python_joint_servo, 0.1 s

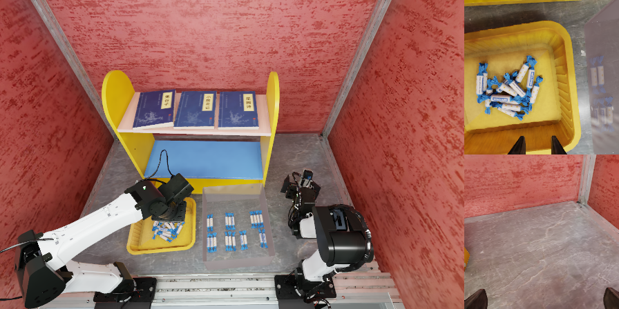R joints -1 91 15 62 11 6, 372 -344 115, 95 -21 -23, -23 -97 -5, 93. L joints -47 77 66 -67 -13 -42, 208 138 164, 30 1 -95, -6 -100 -3, 21. Camera -118 -62 887, 63 0 -77, -1 -100 -1
right.servo_j([-0.016, 1.586, 0.255, 1.090, 0.192, 0.104])
right.gripper.move(0.093)
left.servo_j([-0.815, 1.352, 1.148, -1.162, -0.230, -0.736])
left.gripper.move(0.021)

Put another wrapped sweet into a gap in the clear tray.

left.servo_j([-0.640, 1.245, 1.026, -1.074, -0.142, -0.482])
